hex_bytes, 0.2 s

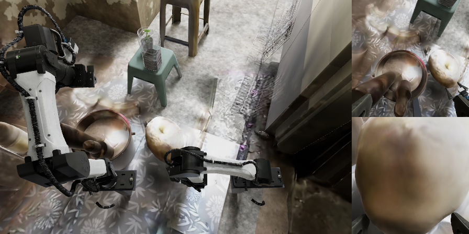R -10 1070 305, -42 55 73, 87 1 49, 94. L -326 539 426, -1 87 49, 100 -1 3, 94. Camera 1188, 0 88 47, 100 0 0

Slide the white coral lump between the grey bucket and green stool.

81B7FC8278547F27E8000800800800800800800000
